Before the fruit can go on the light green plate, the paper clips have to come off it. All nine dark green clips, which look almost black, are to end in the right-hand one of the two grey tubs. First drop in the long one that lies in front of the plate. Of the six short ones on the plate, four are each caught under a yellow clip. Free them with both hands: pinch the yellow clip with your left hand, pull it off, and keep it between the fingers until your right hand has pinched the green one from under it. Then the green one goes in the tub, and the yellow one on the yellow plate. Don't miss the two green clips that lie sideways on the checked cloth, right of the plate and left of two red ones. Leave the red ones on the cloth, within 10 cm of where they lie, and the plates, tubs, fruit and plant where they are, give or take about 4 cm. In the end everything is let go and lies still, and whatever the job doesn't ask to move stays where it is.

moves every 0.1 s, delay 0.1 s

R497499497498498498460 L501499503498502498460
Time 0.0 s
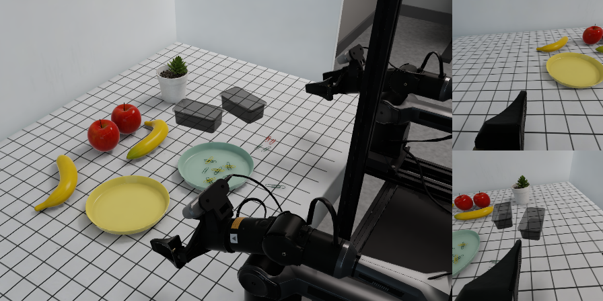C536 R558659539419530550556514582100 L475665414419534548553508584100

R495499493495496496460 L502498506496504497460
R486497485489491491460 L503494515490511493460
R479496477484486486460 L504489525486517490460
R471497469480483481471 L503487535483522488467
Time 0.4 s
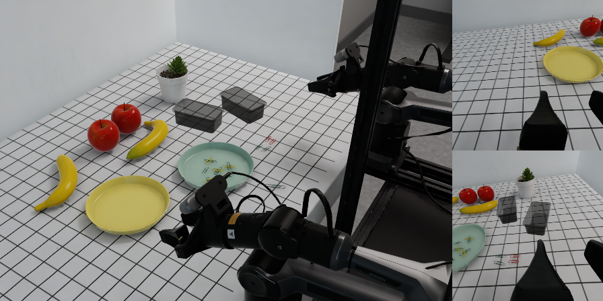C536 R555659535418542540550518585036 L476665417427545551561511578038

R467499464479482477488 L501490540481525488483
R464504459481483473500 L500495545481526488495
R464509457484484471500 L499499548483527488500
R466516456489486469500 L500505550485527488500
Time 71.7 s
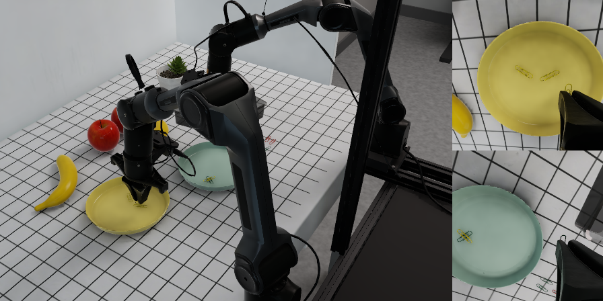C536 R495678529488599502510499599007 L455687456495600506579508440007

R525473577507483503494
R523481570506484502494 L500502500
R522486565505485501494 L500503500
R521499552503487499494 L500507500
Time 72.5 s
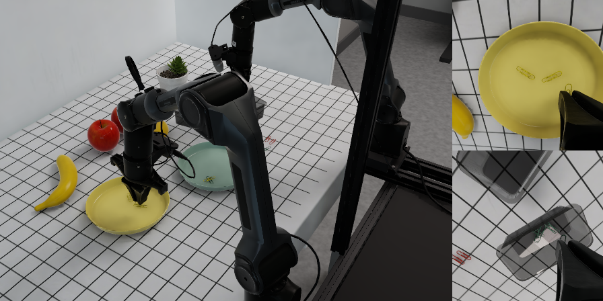C536 R511683563494600504483495598007 L455689456494600507579509439007

R501520499498499498494 L502519498
R499510500 L502515499
R498504501500500501494 L502513499
R497498501 L502510498
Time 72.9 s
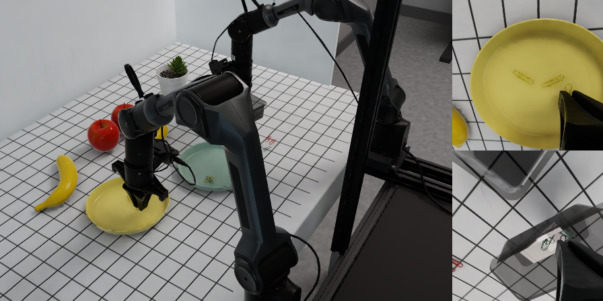C536 R512690563498600502482498598007 L455692456494600507579509439007

R497495501 L502508498
R498493500 L502507498
R497492500 L502507498
R497492501 L502507497
R498493500 L502507498
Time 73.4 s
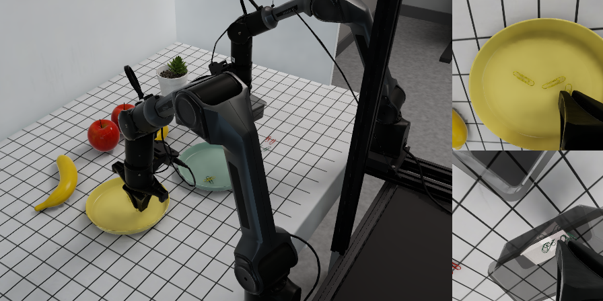C536 R512691563498600501482498598007 L455693456494600506579508439007

R498493500 L502505498
R498494500 L501503499
R499496500
R500498500
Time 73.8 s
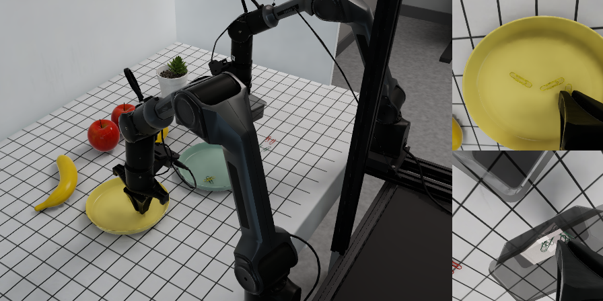C536 R511690563497600502482497598007 L455694456495600506579507439007

hold
hold
hold
hold
R500495501500500500514 L498494500500502501514
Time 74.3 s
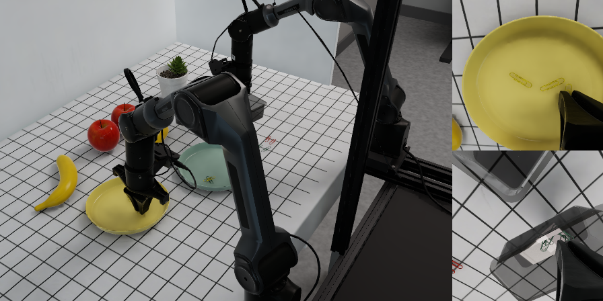C536 R511689563497600502482497598007 L455694456495600506579507439007

R500490500501500501508 L496488501501504502514
R503480493501498503500 L487480506500515502510
R506472486501496504500 L477472510499525503500
R515476464501489503500 L477474510498526502500
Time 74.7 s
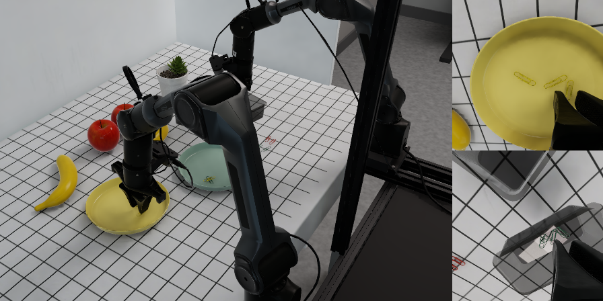C536 R512684562493600504482495598015 L451690457493600507571510430019

R522483445501483501500 L483483508497522500500
R526493430500478500500 L493493504498513499500
R526498425500477500500 L499497502499506498500
R525503429500477500500 L502498501
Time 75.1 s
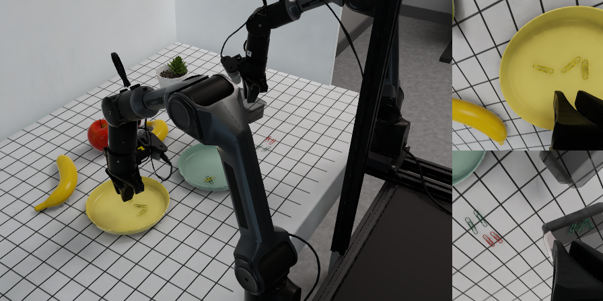C536 R520679541491600502462495593015 L446687459493600506557509419019

R524507434500478500500 L502497501
R520512444500482499500 L502497502
R517516452500485498500 L502497502
R510521470500490497500 L501498501
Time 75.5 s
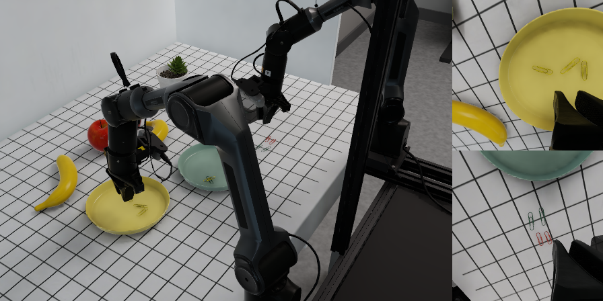C536 R528682520492600498442497582015 L447686459494600506557508418019

R505525485500494496500
R501522496501497497500
R501520499501499496500
R501513500501499497500
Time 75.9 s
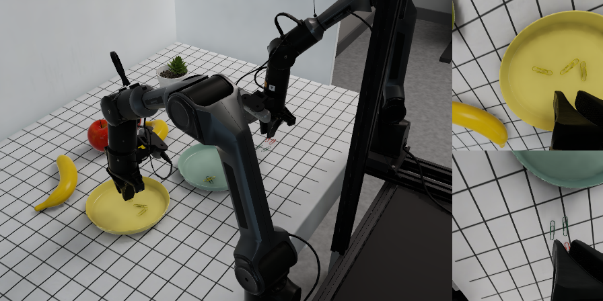C536 R529688516494600498439498579015 L447686459494600506557508418019

R501508500
R501506500
R502506500
R502505500
R502505501
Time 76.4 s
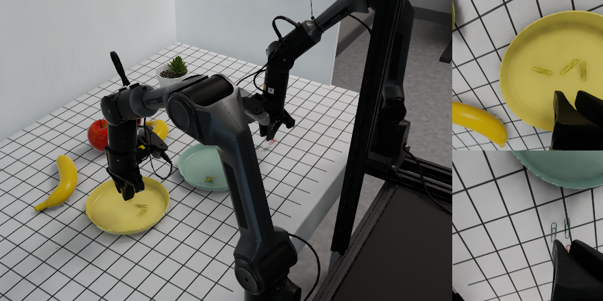C536 R528689516495600498439499579015 L447686459494600506557508418019

R502504501
R501503500
hold
hold
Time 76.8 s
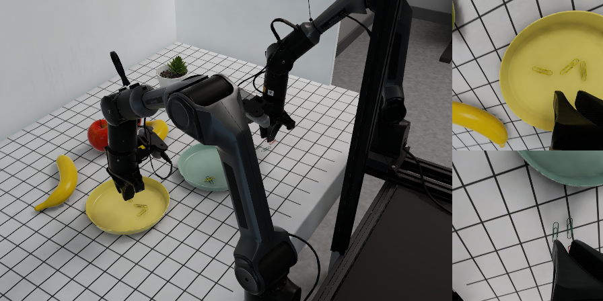C536 R529690516496600498438499579015 L447686459494600506557508418019

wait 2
R497507499500497500500
R494515499500493500500
R495519499500493500500
R496518499500495501500
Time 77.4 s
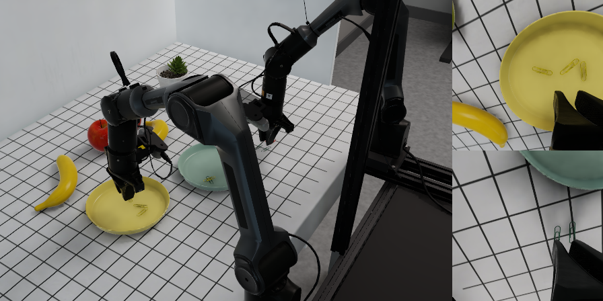C536 R528694516497600498436499577015 L447686459494600506557508418019

R498513499
R499509499
R499505500
R500503500
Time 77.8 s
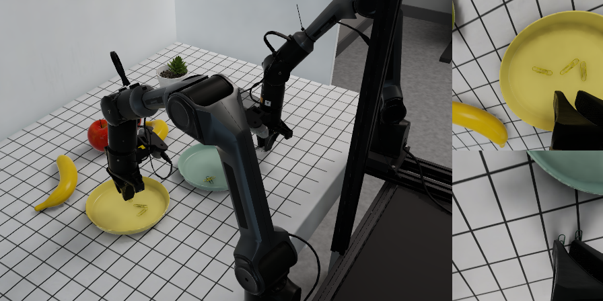C536 R527697516496600498435499576015 L447686459494600506557508418019

R500503500
R500503500
R500503500
R500503500
R500503500
R500503500
R500503500
R500503500
R500503500
R500503500
R500503500
R500503500500498500485
R500503500500498500485
R500503500500499500494
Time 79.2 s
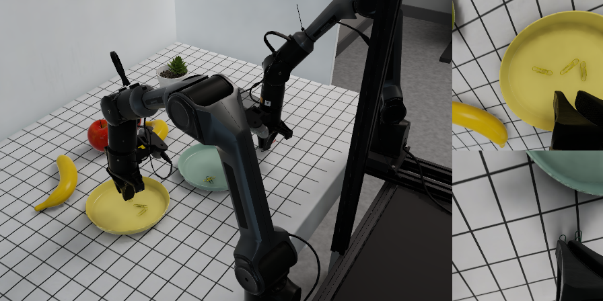C536 R527697516496600498434499575007 L447686459494600506557508418019

R500503500500499500494
R500503500500500500494
R492490503500499502494
R484478505500498504494
R481463520502493506494
